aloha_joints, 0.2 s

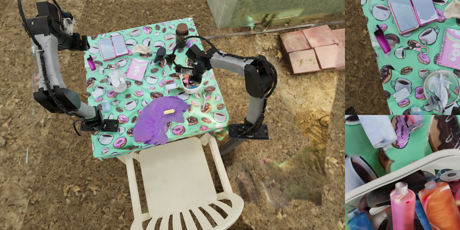R joints 47 110 80 -47 -9 -34, 263 -84 64, 5 28 -96, 99 -14 1, 25. L joints 13 78 98 -84 6 10, 276 446 301, 45 -1 -89, 2 -100 2, 93. Camera -308 -5 997, 36 1 -93, 4 -100 0
[0.229, 1.362, 1.714, -1.473, 0.109, 0.182, 1.00, 0.814, 1.921, 1.402, -0.813, -0.154, -0.596, 0.27]

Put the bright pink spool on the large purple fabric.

[0.229, 1.362, 1.714, -1.473, 0.109, 0.182, 1.00, 0.812, 1.951, 1.407, -0.813, -0.154, -0.607, 0.28]
